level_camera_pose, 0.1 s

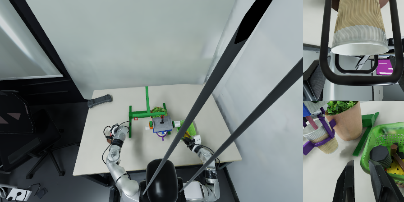R 221 915 389, -55 30 78, 83 28 48, 18. L -311 916 444, -70 65 30, -40 0 -92, 80. Camera 1023, -1 78 62, 100 1 0
R555729347445530578583528548018 L422729361430565530460500408080

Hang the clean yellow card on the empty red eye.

R555729347445529578583528548019 L423729361430565531460500408082
